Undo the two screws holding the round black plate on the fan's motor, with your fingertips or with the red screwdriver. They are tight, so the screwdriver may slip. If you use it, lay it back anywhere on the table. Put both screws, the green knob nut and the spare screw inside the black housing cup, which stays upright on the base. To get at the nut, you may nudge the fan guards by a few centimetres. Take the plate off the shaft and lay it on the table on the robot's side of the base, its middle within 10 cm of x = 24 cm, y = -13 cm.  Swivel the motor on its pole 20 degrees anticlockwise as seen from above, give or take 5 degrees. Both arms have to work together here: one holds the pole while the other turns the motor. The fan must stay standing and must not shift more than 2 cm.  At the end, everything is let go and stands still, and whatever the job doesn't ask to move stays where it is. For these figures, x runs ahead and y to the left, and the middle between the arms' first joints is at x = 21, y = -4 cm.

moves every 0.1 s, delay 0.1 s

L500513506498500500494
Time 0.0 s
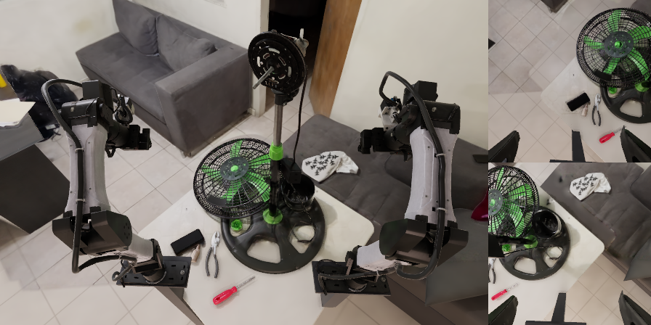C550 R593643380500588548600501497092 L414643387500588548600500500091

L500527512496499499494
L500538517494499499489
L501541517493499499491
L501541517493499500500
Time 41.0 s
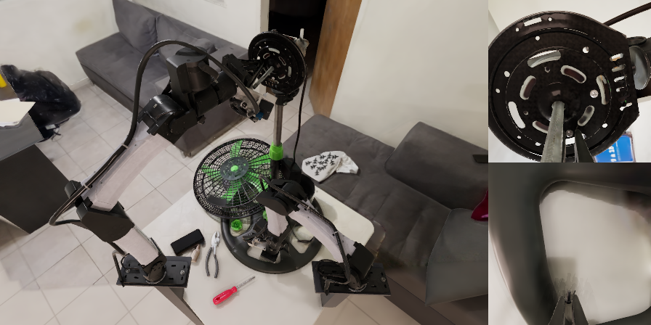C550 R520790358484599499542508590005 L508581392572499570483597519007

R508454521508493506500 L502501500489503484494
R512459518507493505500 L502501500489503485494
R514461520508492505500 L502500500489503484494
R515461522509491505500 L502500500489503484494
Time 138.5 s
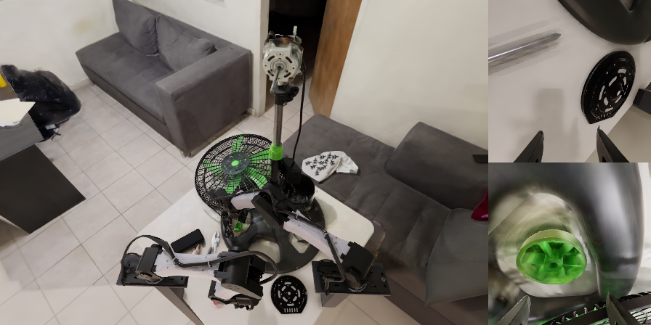C550 R484791403500597526405493529068 L506781313551584517582446521047

R503493488 L500472495498499496500
R492484493 L502479496498499497500
R484479493500499503500 L502481497499499497500
R482478493500499504500 L502482498499499497500
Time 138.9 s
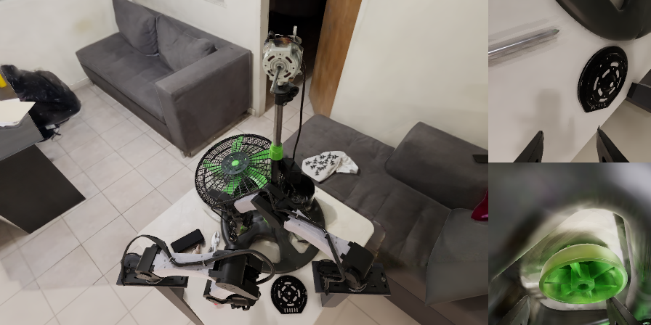C550 R489795401505596526405497532068 L504777311552584516581446521047

R482479492500499504500 L501481498
R482479491500499504500 L502481499499499497500
R482480490500498504500 L503480498499499497500
R483480489500498504500 L502481498500499497500
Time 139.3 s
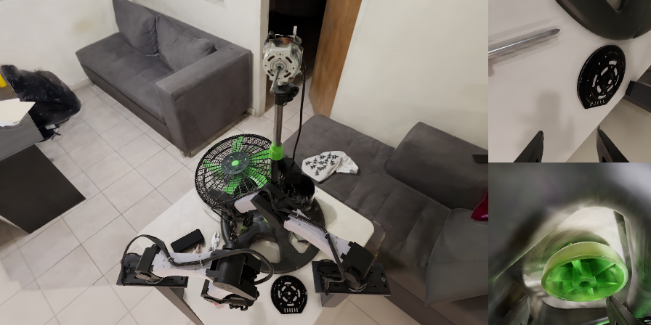C550 R490795401505596526406496533068 L502774311552584516581446521047

R482481489499498503500 L503483498
R482481489499498503500 L503487500
R481482491499497504500 L503489501
R481482491499497504500 L503490501
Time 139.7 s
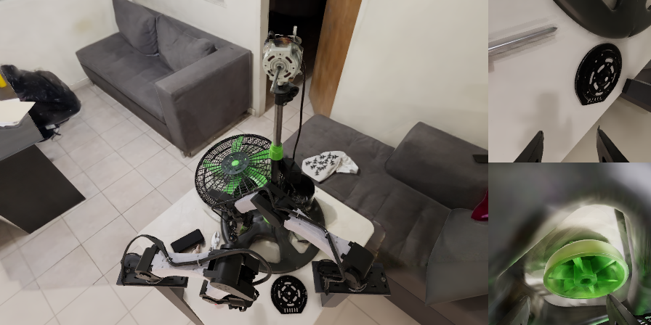C550 R490794401505596527406496533068 L502772311553583516581445521047

R482482490499497503500 L504490501
R481482490499497503500 L504489500
R482484491499497503500 L504491500
R486488494499498503500 L502495501
R494495496
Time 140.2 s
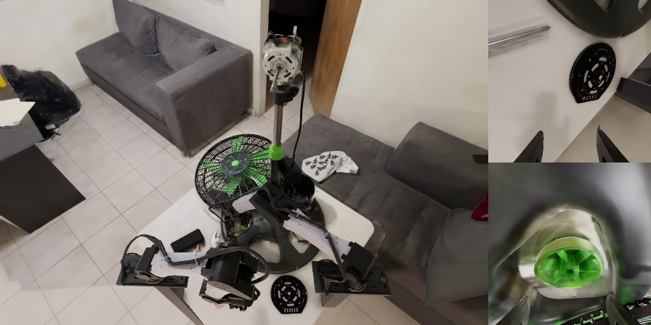C550 R485789400502596528405493531068 L503770311555582516579443522047

R500501497
R502504496
R502503498
R501502499
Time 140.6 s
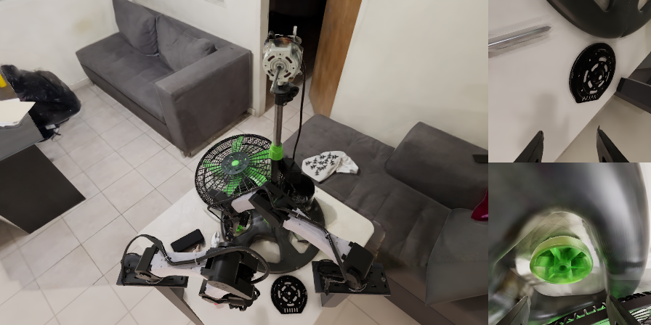C550 R485789399502596527405493531068 L503770311554582516579443522047

R501502499
R501502500
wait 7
R501503499
R502505498
R503509497
R504512495
R505514495
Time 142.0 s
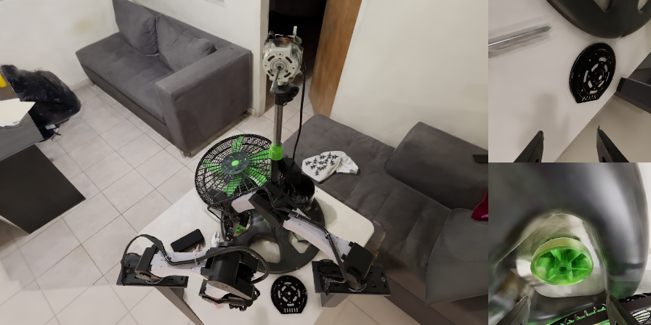C550 R484789399501596527405493531068 L503770311554582516580443522047

R505517494
R506520494
R507523493
R505523494
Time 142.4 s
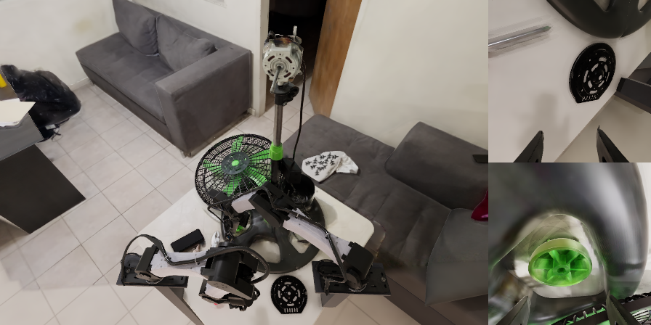C550 R485791399502596527405493531068 L503770311554582516580443522047

R503518496
R501512498
R500510498
R500510498
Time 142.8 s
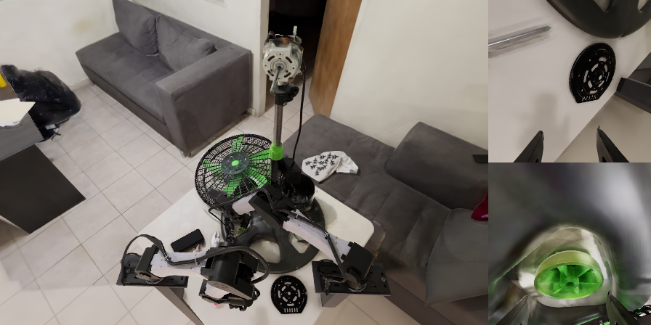C550 R486793398502596526405494531068 L503770311554582516580443522047

R500510498
R502509497
R502507497
R501504498
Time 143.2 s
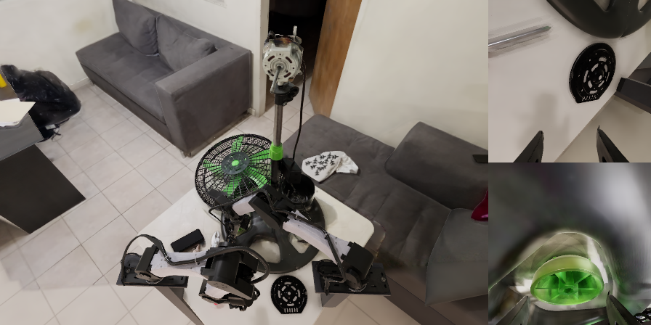C550 R486794398502596527405493531068 L503770311554582516580443522047

R501504498
R502503497
R502503497
R502503497
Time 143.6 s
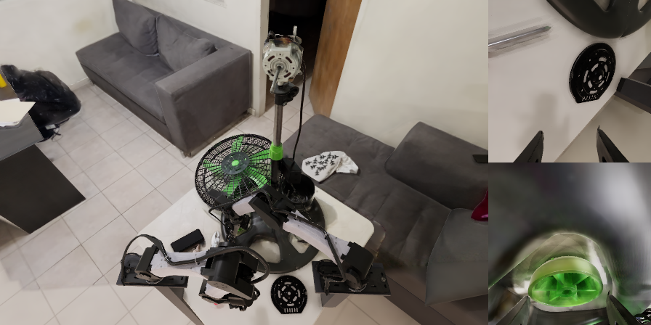C550 R485794399502596527405493531068 L503770311554582516580443522047

R502503497
R502502497
R502502497
R502502497
R502502497
R502502497499500499495
R502502497499500499495
R502502498500500500492
R501501499500500500492
R502501499499500500492
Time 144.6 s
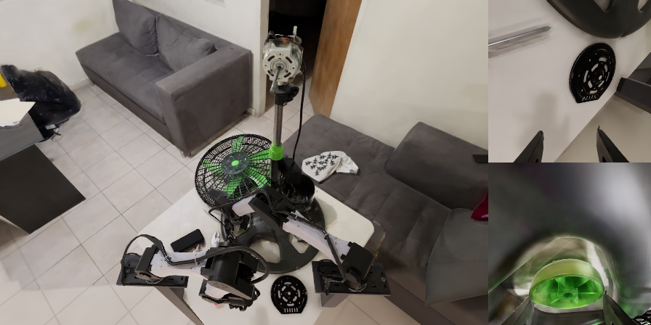C550 R486795398502596527405493531058 L503770311554582516580443522047

R501500500499500500492
R501499500500500500492
R500499501500500500492
R501499500499500500495
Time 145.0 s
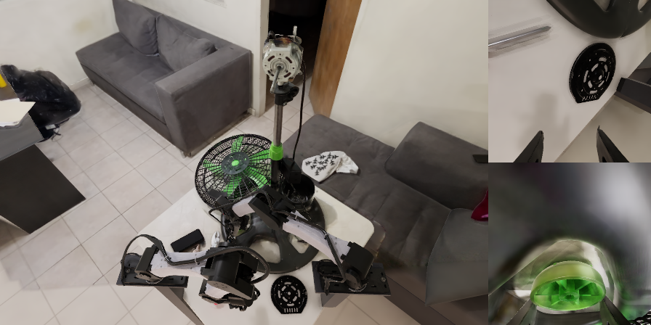C550 R486795398502596527405493531056 L503770311554582516580443522047

R500499500500500500506
R500499501
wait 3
R500492500500500500504
R500485500
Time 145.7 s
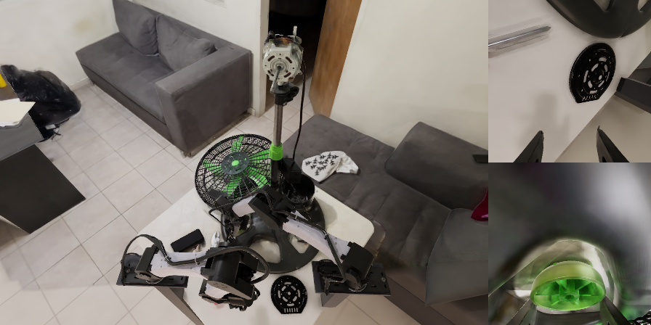C550 R486795398502596528405493531056 L503770311554582516580443522047

R500470494
R500455488
R515445480497503499500
R527446473495506499500
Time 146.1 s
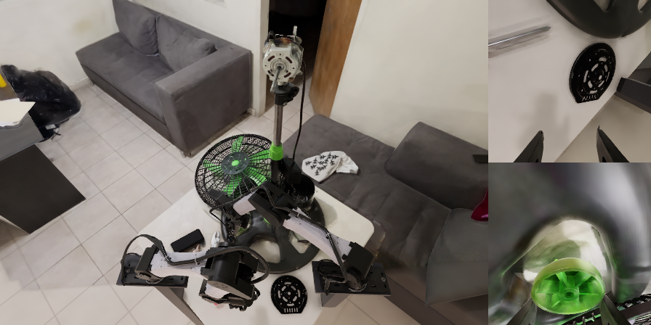C550 R489786394504596526406495533056 L503770311554582516580443522047

R529456479498508502500
R521457492503510506500
R515455502506510509500
R506460508506509508500
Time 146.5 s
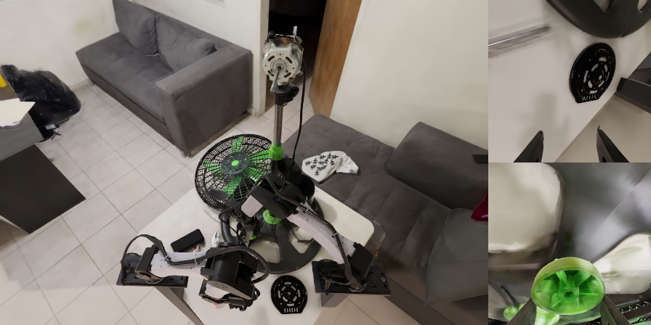C550 R504780381509598520408501539056 L503770311554582516580443522047

R510463509506509508500
R514465507506509508500
R521464502506510508500
R511467508506508507500
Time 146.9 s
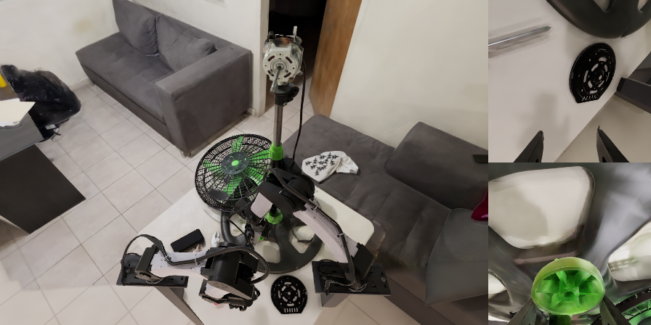C550 R515774377508598519412498547055 L503770311554582516580443522047

R511467509506508507500
R515467509506508508500
R523466506506509508500
R514470510506508508500
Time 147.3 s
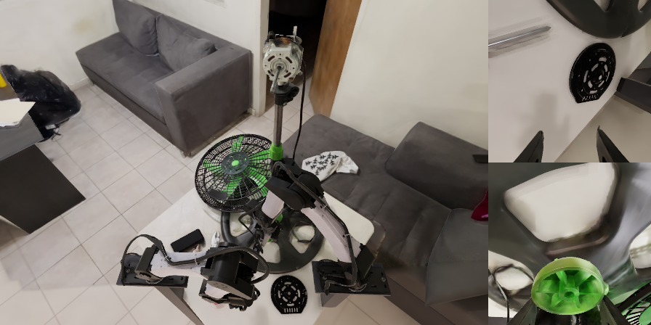C550 R524769374507598520415495553055 L503770311554582516580443522047

R514471511506508507500
R517471511506509508500
R524469509506509507500
R516473512506508507500
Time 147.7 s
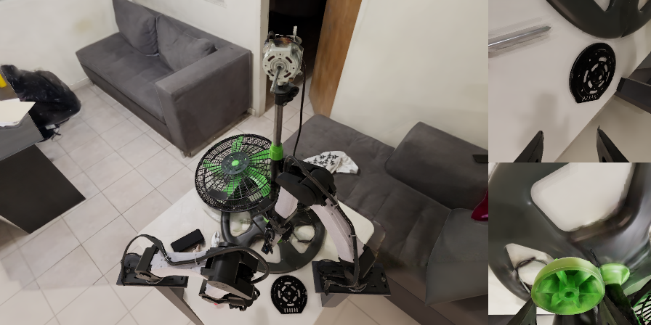C550 R536764371506598519421492561055 L503770311554582516580443522047

R516474513506508507500
R521474514506509507500
R528472513505510507500
R518476515506507506500
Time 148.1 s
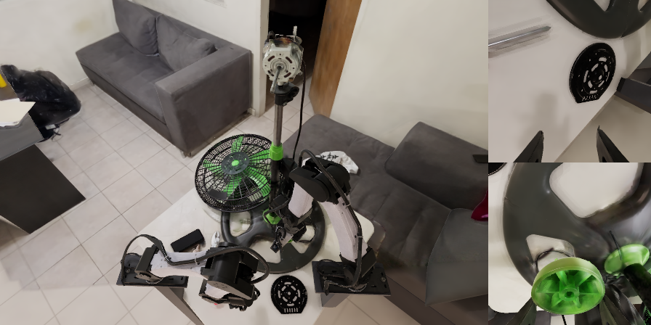C550 R545760369505598519428490569055 L503770311554582516580443522047

R518477519506506506500
R522476521505507506500
R530474522504509506500
R520478521505506505500
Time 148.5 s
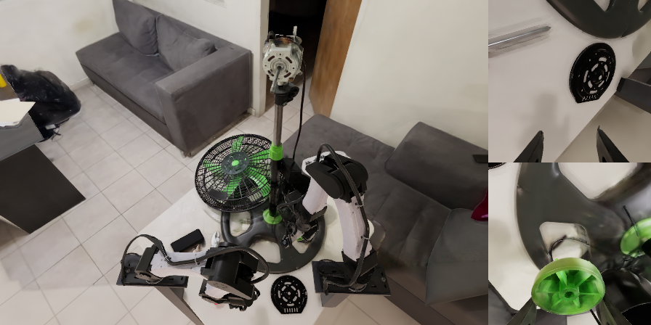C550 R555755371503598518437488577055 L503770311554582516580443522047

R520479524504505505500
R524479527503506505500
R530476534504509505500
R519477536507505504500
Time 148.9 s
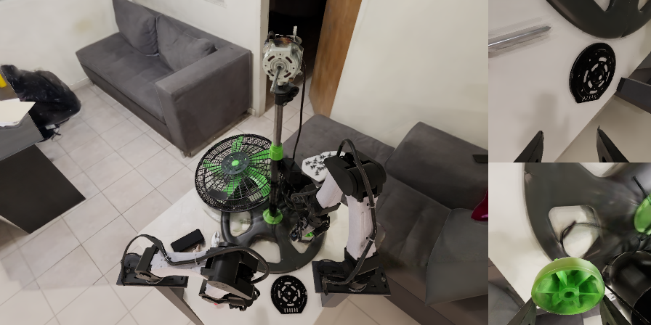C550 R567753372502599512448490585055 L503770311554582516580443522047

R516476544508505505500
R519475548507505505500
R525473554507507505500
R519475549508505504500
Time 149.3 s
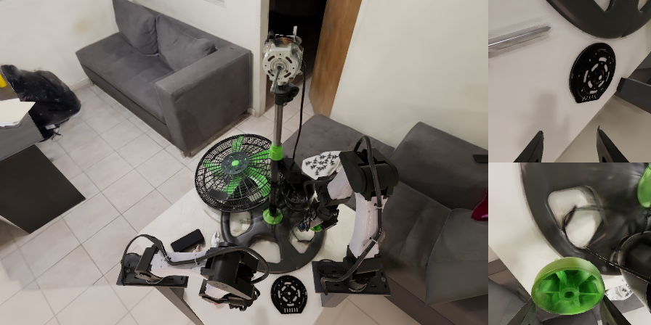C550 R574749380498599511457490590055 L503770311554582516580443522047

R517476549507504504500
R518477550505505504500
R521477557505507504500
R518482546505505502500
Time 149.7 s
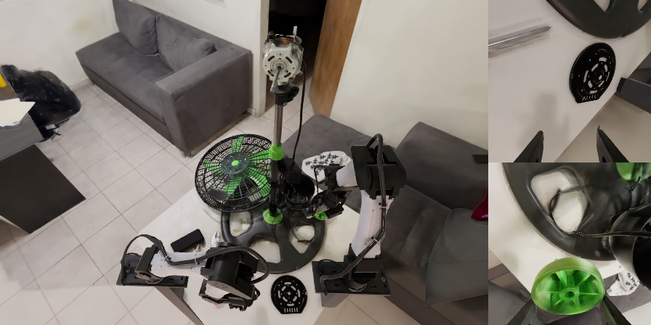C550 R579745390495599510464489593055 L503770311554582516580443522047

R511486546504505502500
R505489549502506502500
R504488559503508502500
R504488548504507501500
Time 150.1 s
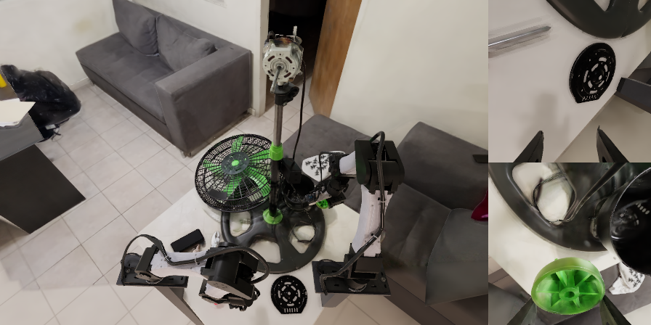C550 R581744403493599508470491595055 L503770311554582516580443522047

R495492544504507500500
R485496542502507499500
R477500547502507499500
R481497539504506498500
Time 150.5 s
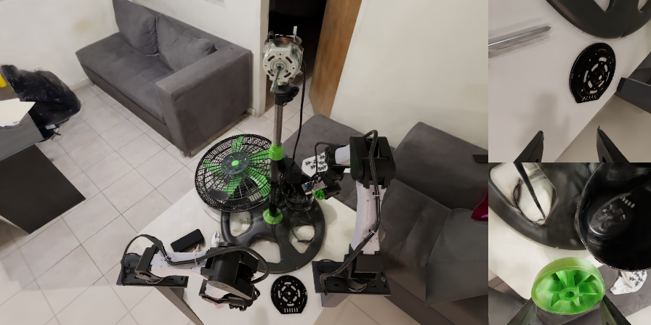C550 R576746412493600505474493596055 L503770311554582516580443522047

R480497535504507497500
R477499532504507496500
R471502535504506495500
R477500529504505495500
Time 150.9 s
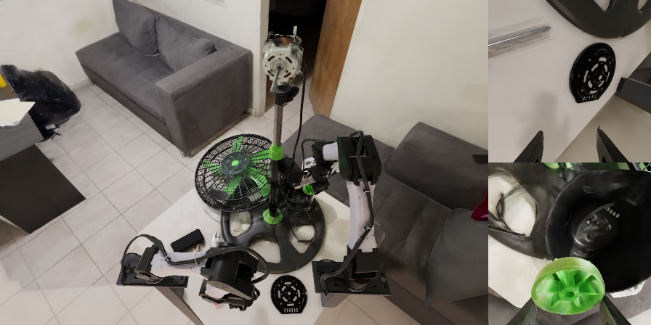C550 R566750418495600504478495597055 L503770311554582516580443522047

R481498526505505494500
R486496524506505494500
R486496523506505495500
R487496521506504495500
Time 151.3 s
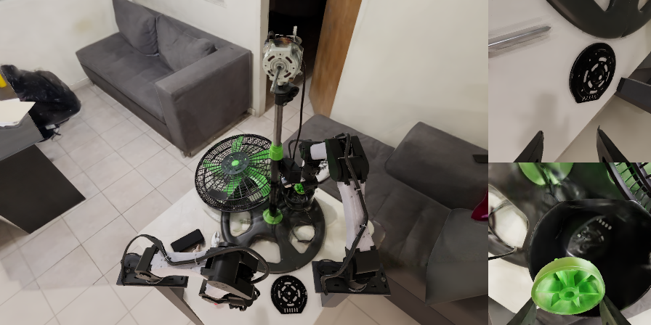C550 R560752420498600505480495598055 L503770311554582516580443522047

R490495520505504496500
R492494520505503496500
R493493520506503496500
R494492519506502496500
